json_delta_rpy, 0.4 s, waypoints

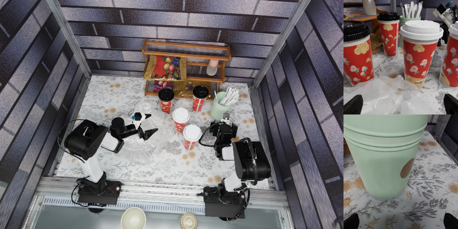R 370 -320 80, 89 -22 -40, -19 -97 12, 95. L 319 78 130, 47 -88 -9, -88 -48 3, 95. Camera -161 -34 1002, 53 1 -85, 6 -100 2

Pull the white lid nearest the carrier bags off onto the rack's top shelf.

{"left": {"position": {"x": -5.0, "y": -35.4, "z": 9.2}, "rotation": {"roll": -2.7, "pitch": -2.2, "yaw": -7.7}}}
